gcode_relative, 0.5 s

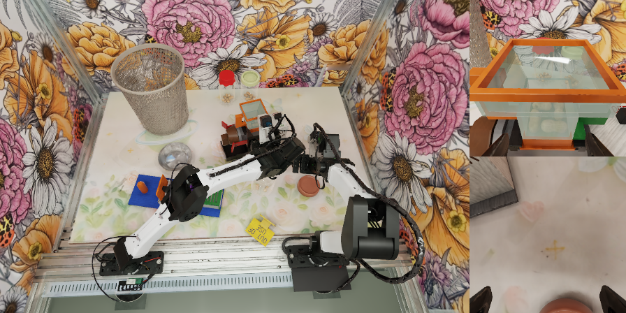R 314 -306 71, 52 11 -84, -3 -99 -15, 95. L 399 -124 179, 95 26 -20, 26 -97 -1, 67. Camera -155 -19 937, 51 -2 -86, -4 -100 0

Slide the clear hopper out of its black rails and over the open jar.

T1 G91 G1 X35.8 Y23.4 Z-0.5 A-5.8 B-23.6 C9.4 S95.4
T2 G91 G1 X0.0 Y0.0 Z0.0 A0.0 B0.0 C0.0 S65.9
